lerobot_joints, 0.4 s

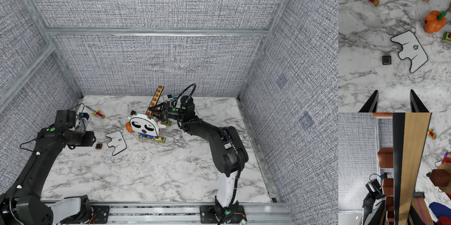R joints 23 110 70 37 -57 86, 409 21 238, 18 98 -3, 2 -3 -100, 26. L joints 6 68 60 -54 7 7, 285 314 169, 46 -6 -89, -5 -100 4, 44. Camera -128 -60 869, 64 -1 -77, 0 -100 1
{"right_j1.pos": 22.8, "right_j2.pos": 109.6, "right_j3.pos": 69.8, "right_j4.pos": 37.4, "right_j5.pos": -57.1, "right_j6.pos": 85.9, "right_grip.pos": 28, "left_j1.pos": 6.3, "left_j2.pos": 68.5, "left_j3.pos": 60.1, "left_j4.pos": -54.4, "left_j5.pos": 6.5, "left_j6.pos": 6.8, "left_grip.pos": 47}

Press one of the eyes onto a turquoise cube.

{"right_j1.pos": 22.2, "right_j2.pos": 110.6, "right_j3.pos": 72.1, "right_j4.pos": 39.1, "right_j5.pos": -57.1, "right_j6.pos": 90.3, "right_grip.pos": 0, "left_j1.pos": 5.9, "left_j2.pos": 68.9, "left_j3.pos": 62.3, "left_j4.pos": -55.3, "left_j5.pos": 2.8, "left_j6.pos": 5.3, "left_grip.pos": 48}
